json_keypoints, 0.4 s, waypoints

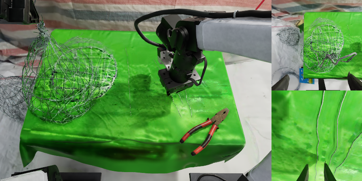R 285 -80 31, -2 0 -100, 36 -93 -1, 22. L 280 274 302, 48 -2 -88, 0 -100 2, 92. Camera 0 52 545, 48 -3 -87, 0 -100 3
{"right": {"points": [287.2, -80.1, 150.9, 277.4, -60.2, 31.1, 292.7, -99.8, 30.8]}, "left": {"points": [222.1, 275.9, 407.5, 279.5, 217.9, 303.3, 280.1, 329.7, 301.4]}}

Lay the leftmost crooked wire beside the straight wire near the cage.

{"right": {"points": [285.9, -80.0, 128.3, 276.9, -60.9, 8.4, 291.5, -99.9, 8.3]}, "left": {"points": [222.0, 275.9, 407.7, 279.6, 217.9, 303.5, 280.1, 329.7, 301.6]}}
